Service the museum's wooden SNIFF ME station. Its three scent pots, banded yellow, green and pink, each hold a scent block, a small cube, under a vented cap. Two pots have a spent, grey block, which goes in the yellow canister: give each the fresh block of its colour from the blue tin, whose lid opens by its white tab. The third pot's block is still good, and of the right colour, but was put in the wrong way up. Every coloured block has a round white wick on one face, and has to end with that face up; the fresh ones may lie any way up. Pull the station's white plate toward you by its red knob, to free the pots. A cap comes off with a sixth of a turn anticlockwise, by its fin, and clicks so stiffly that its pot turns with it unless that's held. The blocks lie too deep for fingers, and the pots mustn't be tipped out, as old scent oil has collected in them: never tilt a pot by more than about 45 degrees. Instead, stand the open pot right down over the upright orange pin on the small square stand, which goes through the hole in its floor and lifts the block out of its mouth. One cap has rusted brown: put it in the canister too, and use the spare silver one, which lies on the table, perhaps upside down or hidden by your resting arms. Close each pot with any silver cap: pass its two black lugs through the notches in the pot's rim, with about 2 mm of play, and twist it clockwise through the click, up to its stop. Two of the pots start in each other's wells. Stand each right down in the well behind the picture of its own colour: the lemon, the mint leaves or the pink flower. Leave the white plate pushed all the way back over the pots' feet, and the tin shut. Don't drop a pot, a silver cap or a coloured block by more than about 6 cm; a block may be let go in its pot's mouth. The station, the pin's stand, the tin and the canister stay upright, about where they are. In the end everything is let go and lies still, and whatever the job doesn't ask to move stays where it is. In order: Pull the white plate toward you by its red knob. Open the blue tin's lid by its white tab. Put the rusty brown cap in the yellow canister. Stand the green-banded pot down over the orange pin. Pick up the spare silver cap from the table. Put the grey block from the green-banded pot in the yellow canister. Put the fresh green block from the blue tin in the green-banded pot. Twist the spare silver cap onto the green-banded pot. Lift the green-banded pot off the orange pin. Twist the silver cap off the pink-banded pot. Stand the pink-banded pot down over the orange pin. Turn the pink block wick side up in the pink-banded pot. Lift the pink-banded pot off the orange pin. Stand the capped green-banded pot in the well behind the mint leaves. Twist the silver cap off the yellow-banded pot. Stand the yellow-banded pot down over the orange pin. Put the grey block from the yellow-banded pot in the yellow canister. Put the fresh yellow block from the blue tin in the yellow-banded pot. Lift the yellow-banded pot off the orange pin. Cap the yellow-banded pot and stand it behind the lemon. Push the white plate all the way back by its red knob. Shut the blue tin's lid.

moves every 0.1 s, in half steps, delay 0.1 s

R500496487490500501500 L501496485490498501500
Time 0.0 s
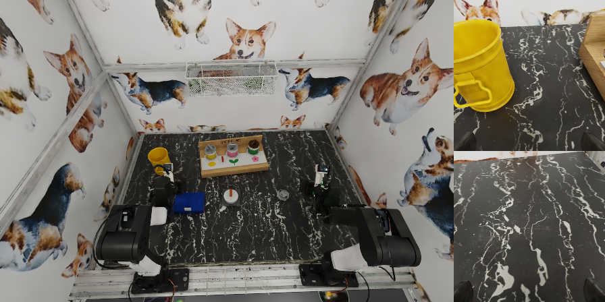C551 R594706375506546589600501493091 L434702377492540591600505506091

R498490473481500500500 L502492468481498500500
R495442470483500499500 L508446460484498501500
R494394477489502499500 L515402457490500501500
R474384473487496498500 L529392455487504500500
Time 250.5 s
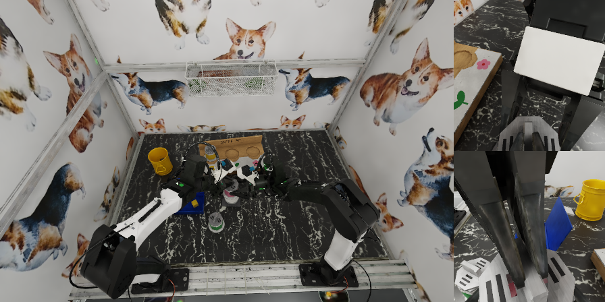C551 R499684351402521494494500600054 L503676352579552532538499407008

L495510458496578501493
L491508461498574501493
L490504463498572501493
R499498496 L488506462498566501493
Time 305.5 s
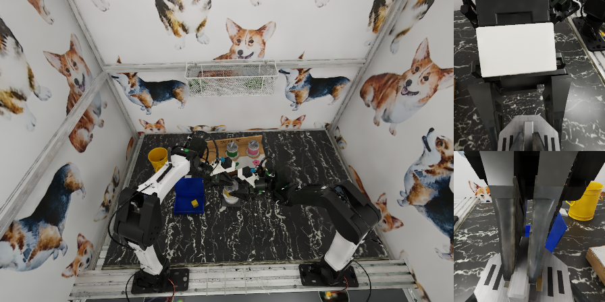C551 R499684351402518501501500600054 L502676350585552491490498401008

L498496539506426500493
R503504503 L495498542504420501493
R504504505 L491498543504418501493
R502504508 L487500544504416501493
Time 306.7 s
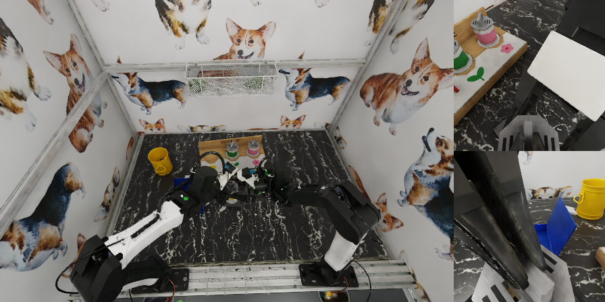C551 R498685349402519497498503600054 L502676350558556559570501429008

R501492515507506502490 L494498519509480495493
R501490515509506503490 L495500516509484495493
R502486512509504503490 L491504518508486498493
R501484510510502505490 L489508518506486500493
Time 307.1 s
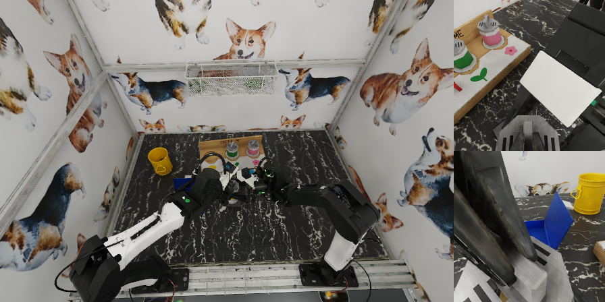C551 R499687350402521500500505600054 L503675350557554561573500432008

R501482508510502505490 L487510519507486502493
R500480506510500505490 L487510519507486502493
R500480506510500505490 L487510519507486502493
R499480509510500505490 L487510519507486502493
R499480509510500505490 L487510519507486502493
R501480508510500505490 L487510519507486502493
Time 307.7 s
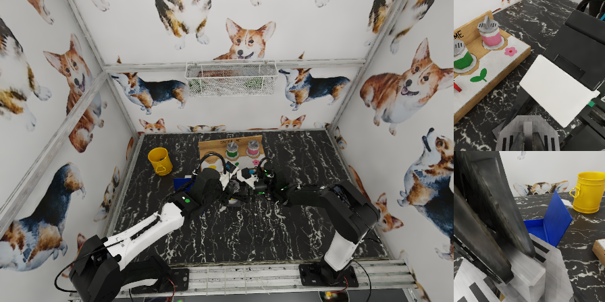C551 R499687350402521500501505600054 L503675350558554562573500432008

R499480509510500505490 L489510516507486502493
R498478507510500505490 L490508514505488503493
R498478507510500505490 L493506511503492503493
R499478509510500505490 L494504508503494501493
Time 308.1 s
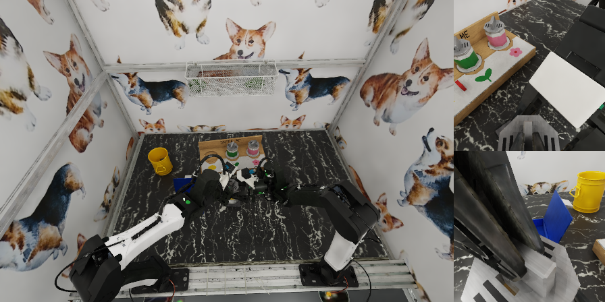C551 R499687350402521500501505600054 L502675351555553565576501435008

R499478509511500507490 L496506508
R499478509511500507490 L496506508
R499478509511500507490 L496506506
R499476509511500507490 L496508506
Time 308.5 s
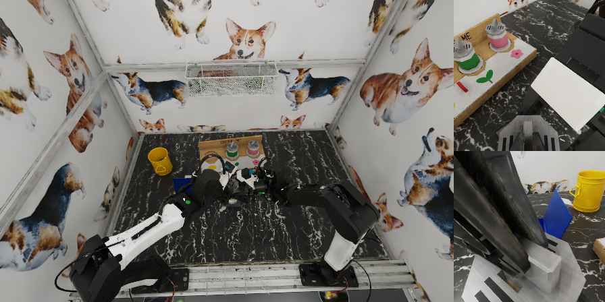C551 R499687350402521500501505600054 L502675351555552565576501435008

R499476509511500507490 L494508506
R498478507510500505490 L496508506
R497478505510500505490 L496508506
R497478505510500505490 L496508506
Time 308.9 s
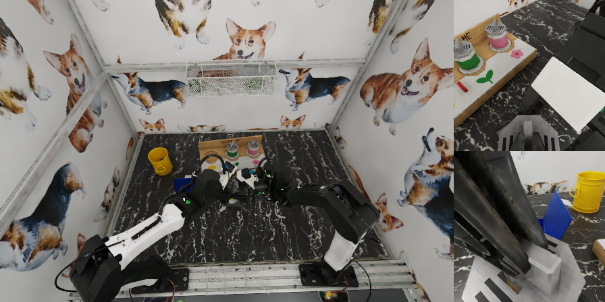C551 R499687350402521500501505600054 L502675351555552565576501435008

R500478506510500505490 L496508506
R500478506510500505490 L496508506
R500478506510500505490 L495508504
R497478505510500505490 L497508503
R497478505510500505490 L499508503
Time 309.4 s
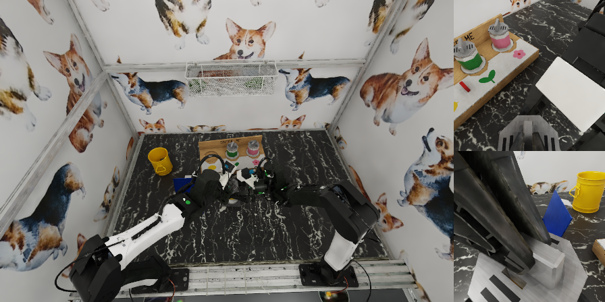C551 R499687350402521500501505600054 L502675352554552566577502436008

R497478505508500506490 L501506502
R500478506508500506490 L500506500
R500480506508500506490 L497496497496500506493
R499480504508500506490 L494484494492500509493
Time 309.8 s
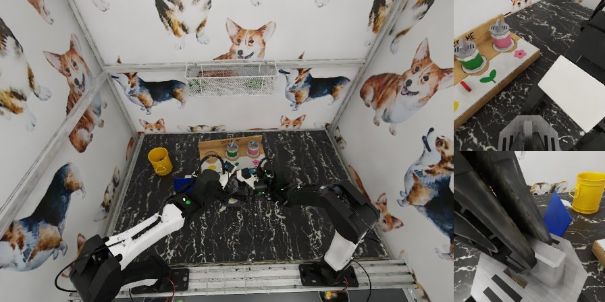C551 R499687350402521500501504600054 L502675352554552567577502436008

R497480503508498506490 L499460492494504506493
R499482503508500504490 L506432492497508503493
R499482503508500504490 L473426496502500499493
R499482503508500504490 L437430495505492496493
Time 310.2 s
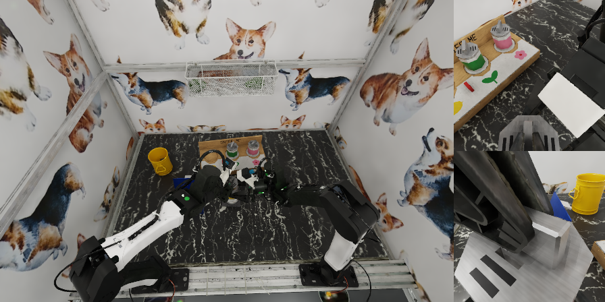C551 R499687350402520501501504600054 L502670352553554566577502436008

R499482504508500504490 L408468484506476494493
R499482504508500504490 L400500476510464491493
R499482504508500504490 L428572454501456491493
R499482504508500504490 L454618450497450490493
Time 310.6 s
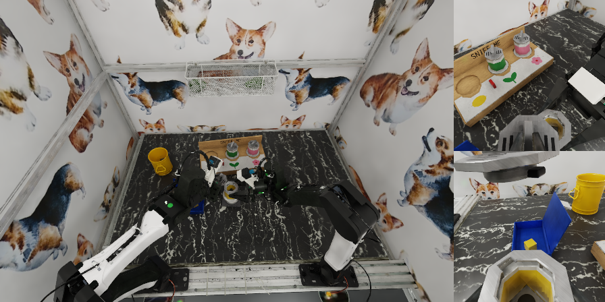C551 R499687350402520501501504600054 L487667348545548575586501448008

R501476516507492502490 L476634447496448489493
R503470528508484499490 L476628453499442485493
R500470540509484501490 L478610459505444488493
R500484540506486500490 L488604462505452490493
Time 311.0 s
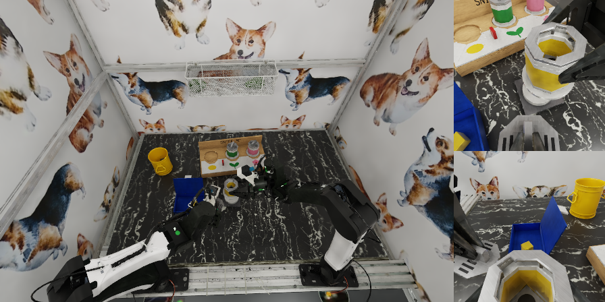C551 R499682355402519499499498600054 L487694334531554579593499464008

R501518516499488498490 L488584475506462492493
R500534500495490497490 L486562488506468494493
R499538492495490497490 L488532502510474491493
R499536490496492499490 L492520507510480491493
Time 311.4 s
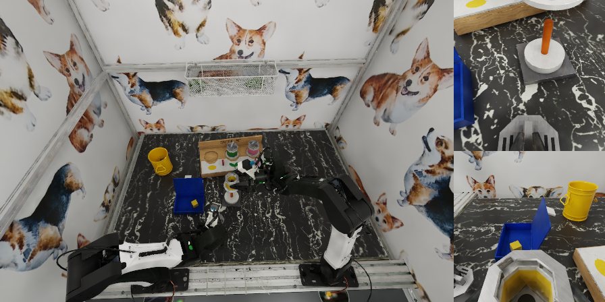C551 R499685359402521498497497600054 L487708329522555581597500474008

R499524490496494499490 L493520504508488493493
R499514490496494501490 L493524504505490496493
R499508490498494501490 L490530501503494503493
R499506490499494503490 L485536501501494508493
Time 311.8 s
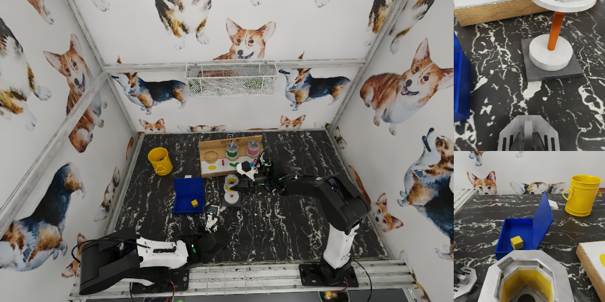C551 R499688359402521497496498600054 L487713329519552583598497479008

R499506490498494501490 L484526501501496508493
R499506490496494501490 L486514502502496506493
R499508490496494501490 L490502503503496503493
R499508490496494501490 L490502501504496505493
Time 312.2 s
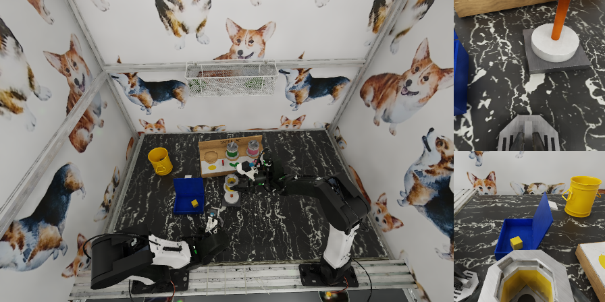C551 R499687359402521497496498600054 L486716329519553583598497479008

R499508490496494501490 L488506502502496508493
R499508490496494501490 L485506501501496508493
R501506489496494501490 L485508501501496508493
R499506492 L485506501501496508493
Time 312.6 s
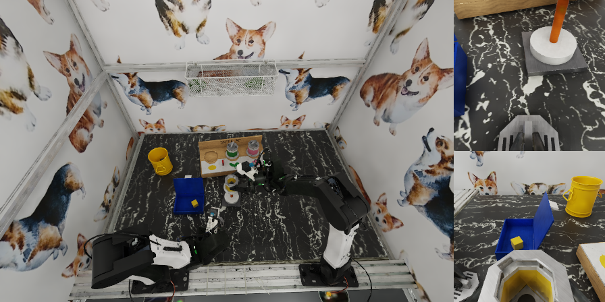C551 R499688359402521496496498600054 L487715329519552583598497479008

R499504492 L485506501501496508493
R500504494 L485506501501496508493
R500504494 L485506501501496508493
R500504494 L485506501501498508493
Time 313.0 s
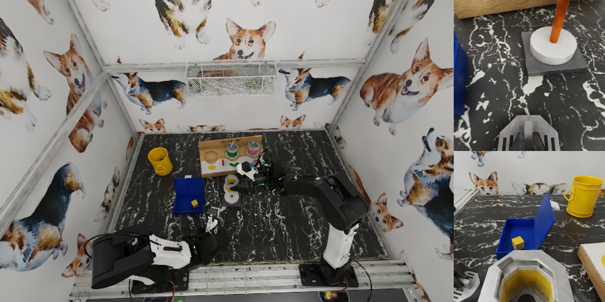C551 R499688358402521496495498600054 L487715329519552583598496480008

R500506494 L485506501501498508493
R500506494 L487508500501498508493
R500504494 L489506499501498508493
R501504496 L489506499501498508493
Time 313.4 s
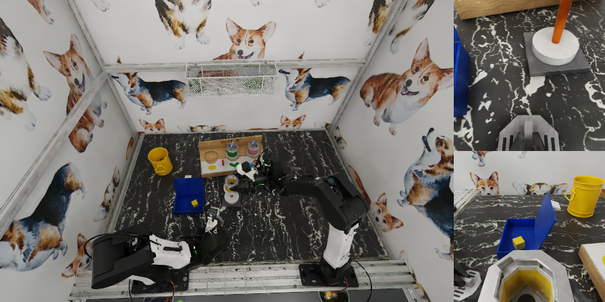C551 R499688358402521495495498600054 L486715329518552584598497480008

R501504496 L491506499498500507493
R501504496 L491506499498500507493
R501504496 L491506499498500507493
R501504496 L493506498500500506493
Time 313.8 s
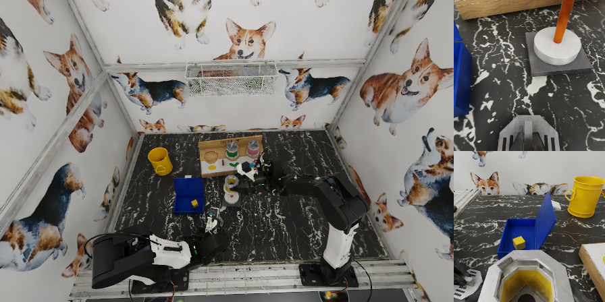C551 R499688358402521495495498600054 L486716330518552584598498481008

R501504496 L493506498
R501504496 L494506500
R501504497 L494506500
L494504500
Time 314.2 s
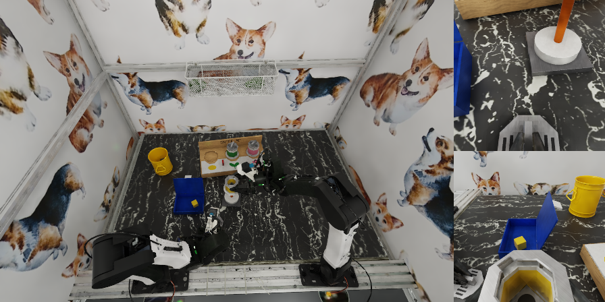C551 R499688358402521494494499600054 L485716329517552584598498481008

L494504500
L494504500
L494504500
L494504500
L496504499
L496502499
L496502499
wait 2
R497506499502498499490
R497512499
R498518501504498501490
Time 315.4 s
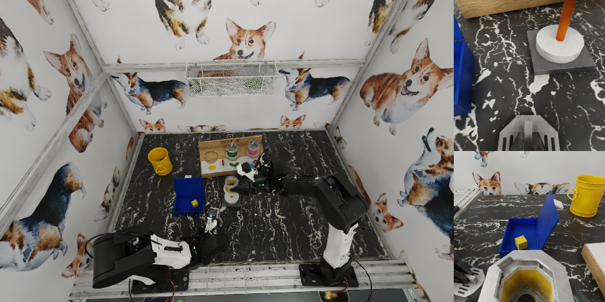C551 R499689357402521494493500600054 L485716329517552584598499481008

R498520501
R498522501505498503490
R498524501507498502490
R499530503507498502490
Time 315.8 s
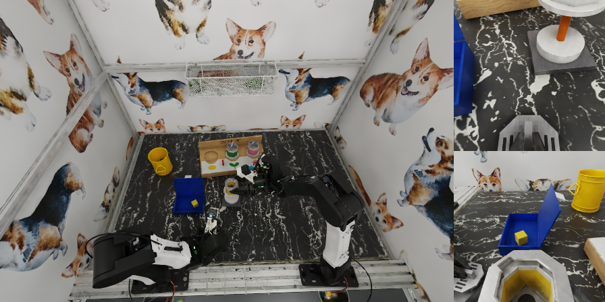C551 R499694358402521493493499600054 L485716329516552584598500481008

R501534502505500503490
R501540502
R500542500
R500540500503500501490
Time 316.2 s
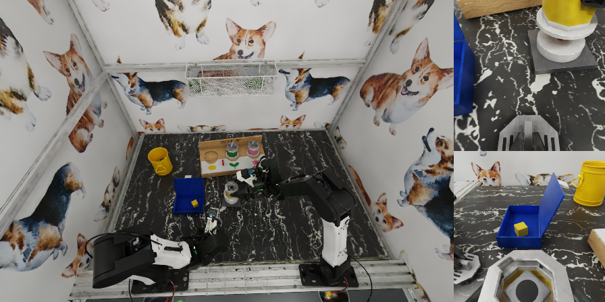C551 R499700357403521493492499600054 L485716329516552584598500481008

R502540499502500499490
R501524502
R501510502
R501508502
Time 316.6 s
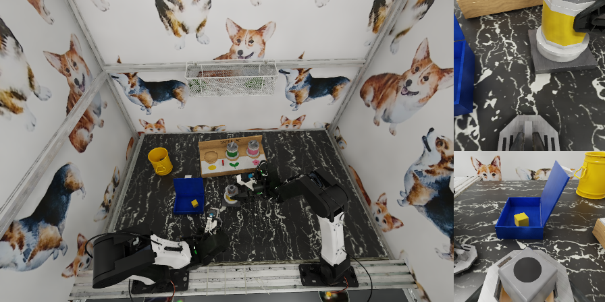C551 R499705357402521492492499600054 L485716329516552584598500481008

R501506502
R501506502
R501508502
R501506502
R501506502
R501508502
R501508502
R501506502
R501506502
R501506502
R501508502
R501508502
R501508502
R501506502
R501508502
R503508501
R503508503
R503508501
R501506502
R501508502
R501508502
R501508502
R501506502
R501508502
R501506502
R501508502
R501506502497502499527
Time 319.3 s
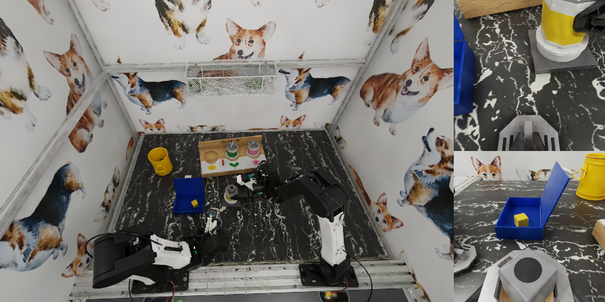C551 R499705357402520492492498600054 L485716329516552584598500481008

R501508502497502499527
R501506502497502499519
R503506501
R503504501
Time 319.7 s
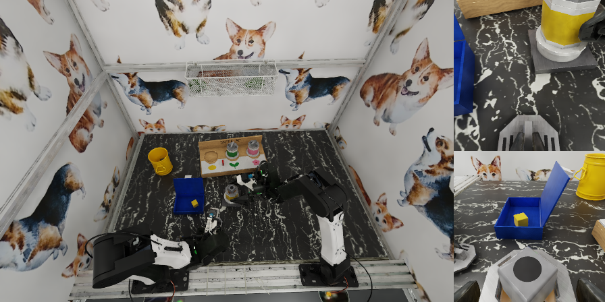C551 R499705357402520492492498600080 L485716329516552584598500481008

R503506501
R500506500
R500506500
R502506499
R502506499
R522504491492498496500 L500500500500500500533
R542502482489492493500 L500500500500500500533
R573480485492492494500 L500500500500500500523
R592450493497496497500
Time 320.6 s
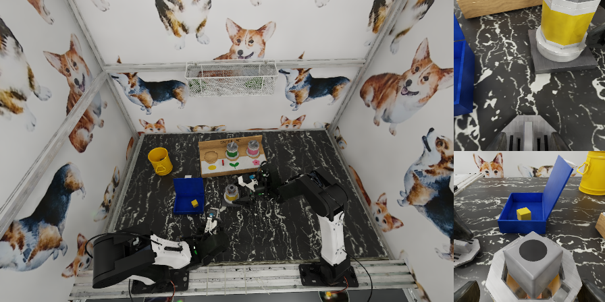C551 R503707356403522491490501600080 L485716329516552584598500481039

R597426496 L486488490496500508500
R592426493501498502500 L473478481493498517500
R573444491498496501500 L486450477492504515500
R553454495499498503500 L506434479493510511500
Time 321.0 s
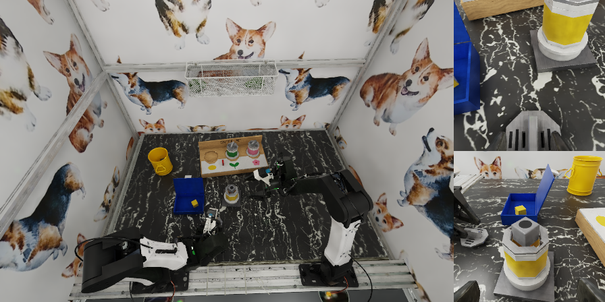C551 R518699359403522494493498600080 L483713328516553583598502480039

R528464495 L524426496489520510500
R510470491 L535430510484528509500
R501472489499494503500 L541454535475542519500
R498470494 L545472553466552526500
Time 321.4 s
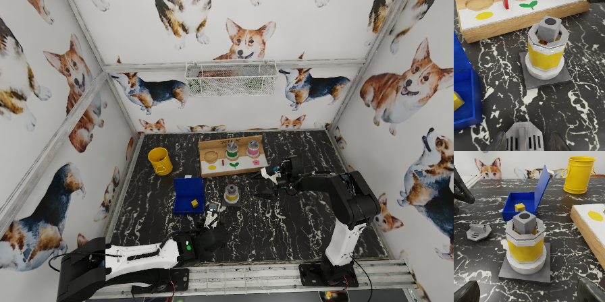C551 R524697360403522494494499600080 L487700329522555581596501473039

R499470496 L556480570458562526500
R499472496 L573478575453572524500
R499472496 L584462590460568513500
R499472496 L587450598470562505500
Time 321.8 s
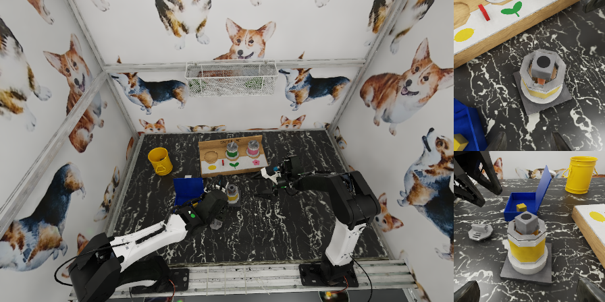C551 R524697359403523494493499600080 L492694345527571565590506456039

R499472496 L569472570479548500500
R499472496 L552498542485538499500
R499472496 L527530506485526501500
R499472496 L518540496485518501500
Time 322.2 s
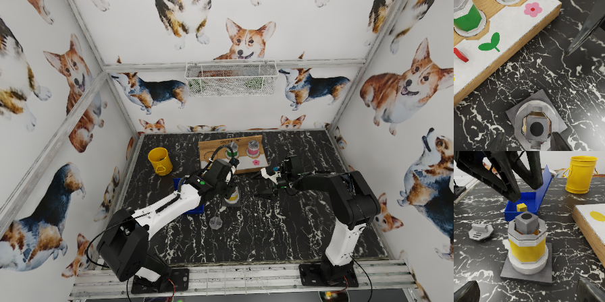C551 R524697359403523494493499600080 L500690358536577553580504440039

R499472496 L514524498491512499500
R499472496 L511512501494508496500
R497474499 L509506501496506495500
R498480501 L509506501496506495500
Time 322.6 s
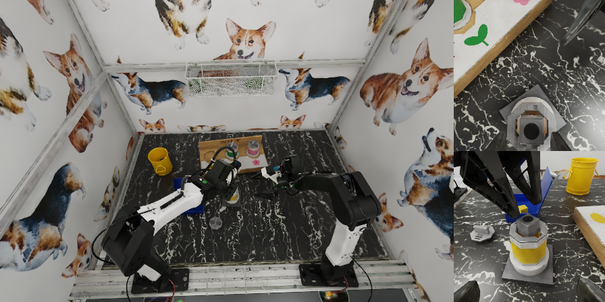C551 R524695359403522493493499600080 L501693357537579549577503437039

R500490500 L509506501496504495500
L509506501496504495500
L507506502496504495500
L507506502496504495500
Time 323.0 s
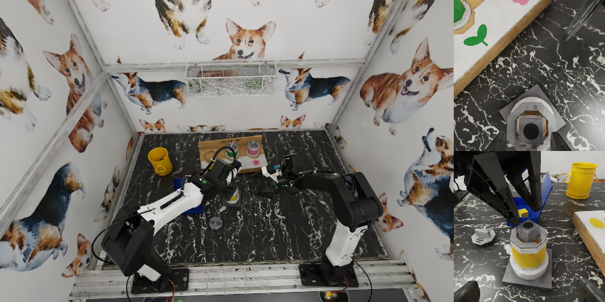C551 R524694359403521493492499600080 L501693357537579549577503437039

L507506502496504495500
L507506502496504495500
L507506502496504495500
L507506502497504497500
